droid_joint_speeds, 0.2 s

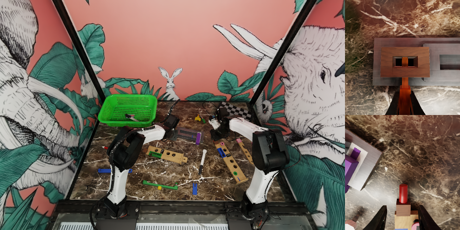R joints 13 108 74 -41 -1 -8, 390 -219 56, 23 6 -97, 34 -94 2, 43. L joints -33 117 76 -20 -11 -18, 415 62 40, 49 -12 -86, -22 -97 0, 13. Camera -122 54 879, 64 0 -77, 1 -100 1

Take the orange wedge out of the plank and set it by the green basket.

[0.00, 0.00, 0.00, 0.00, 0.00, 0.00, 0.54, -0.03, -0.09, -0.14, 0.05, -0.01, -0.02, 1.00]
